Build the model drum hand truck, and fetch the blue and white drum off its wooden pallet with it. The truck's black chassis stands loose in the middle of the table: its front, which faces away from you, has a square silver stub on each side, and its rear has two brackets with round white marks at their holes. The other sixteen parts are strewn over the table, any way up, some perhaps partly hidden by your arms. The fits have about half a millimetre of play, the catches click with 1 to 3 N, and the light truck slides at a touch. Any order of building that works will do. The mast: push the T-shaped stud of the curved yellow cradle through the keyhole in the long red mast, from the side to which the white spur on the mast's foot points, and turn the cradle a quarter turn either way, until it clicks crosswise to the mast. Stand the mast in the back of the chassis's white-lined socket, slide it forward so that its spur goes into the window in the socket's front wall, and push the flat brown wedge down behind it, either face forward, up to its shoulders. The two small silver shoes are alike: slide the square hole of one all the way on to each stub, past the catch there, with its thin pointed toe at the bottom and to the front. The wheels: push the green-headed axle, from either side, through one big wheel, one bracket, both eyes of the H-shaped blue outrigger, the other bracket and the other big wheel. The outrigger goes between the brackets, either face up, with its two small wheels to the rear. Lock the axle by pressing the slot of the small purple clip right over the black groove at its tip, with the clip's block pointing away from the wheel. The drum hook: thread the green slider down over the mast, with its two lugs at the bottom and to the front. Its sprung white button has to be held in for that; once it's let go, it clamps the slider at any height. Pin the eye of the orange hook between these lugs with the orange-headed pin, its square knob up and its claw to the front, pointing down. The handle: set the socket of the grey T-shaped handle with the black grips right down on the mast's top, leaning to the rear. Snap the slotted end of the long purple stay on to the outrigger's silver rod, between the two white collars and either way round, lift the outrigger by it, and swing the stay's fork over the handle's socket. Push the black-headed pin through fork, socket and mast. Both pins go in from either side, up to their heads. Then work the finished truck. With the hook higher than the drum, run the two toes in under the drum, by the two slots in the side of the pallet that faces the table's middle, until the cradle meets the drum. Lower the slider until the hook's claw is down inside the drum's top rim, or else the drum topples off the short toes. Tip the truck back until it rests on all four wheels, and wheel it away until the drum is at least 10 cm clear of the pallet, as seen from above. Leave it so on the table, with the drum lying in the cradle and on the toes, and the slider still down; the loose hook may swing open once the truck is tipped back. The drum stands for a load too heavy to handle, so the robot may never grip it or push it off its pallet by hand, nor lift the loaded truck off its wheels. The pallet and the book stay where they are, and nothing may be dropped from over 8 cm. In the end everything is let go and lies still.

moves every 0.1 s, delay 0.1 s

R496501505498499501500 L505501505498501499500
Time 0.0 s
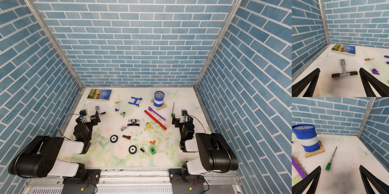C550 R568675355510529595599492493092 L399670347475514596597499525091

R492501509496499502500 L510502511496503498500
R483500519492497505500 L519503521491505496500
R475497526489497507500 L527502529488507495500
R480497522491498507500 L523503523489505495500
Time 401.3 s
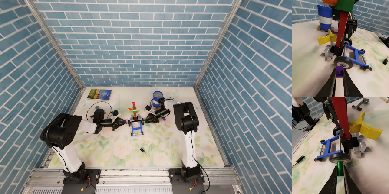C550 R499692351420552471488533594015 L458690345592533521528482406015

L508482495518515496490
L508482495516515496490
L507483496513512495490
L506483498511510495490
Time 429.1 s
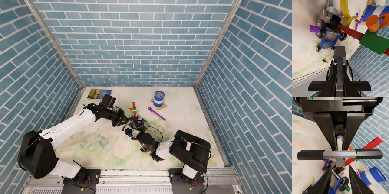C550 R478665333446516583561440552040 L471661328570571507558438553012

R490498512
R491499512
R491500512
R492500511
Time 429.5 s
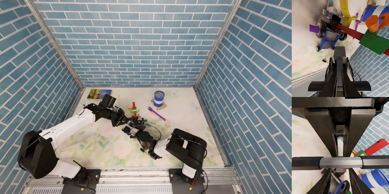C550 R476665336446516583562441552040 L471661328570571507558438553012

R493499510
R493499509
R494499508
R496500507
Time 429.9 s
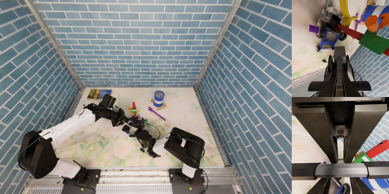C550 R475665337446516583562441552040 L471661329571571507557438553012

R497500506
R497500505
R497499505
R497499505
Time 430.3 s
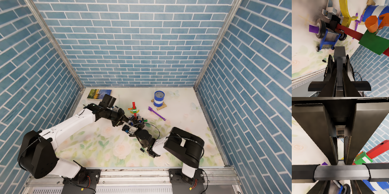C550 R474665338446516582562441552040 L471661329571571507557438553012

R497499504
R498500502
hold
hold
